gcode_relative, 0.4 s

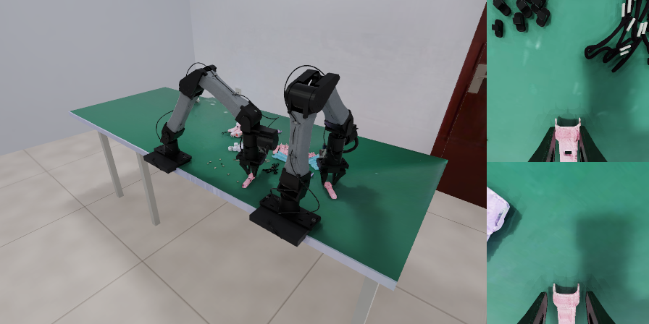R 237 -334 19, -2 1 -100, 69 -72 -2, 39. L 97 -76 22, 11 4 -99, 24 -97 -1, 24. Camera -632 -665 618, 65 57 -50, 65 -76 -1

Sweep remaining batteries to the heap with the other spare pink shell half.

T1 G91 G1 X0.0 Y0.0 Z0.0 A0.0 B0.0 C0.0 S37.8
T2 G91 G1 X-3.7 Y16.2 Z6.8 A0.1 B0.0 C0.4 S13.5
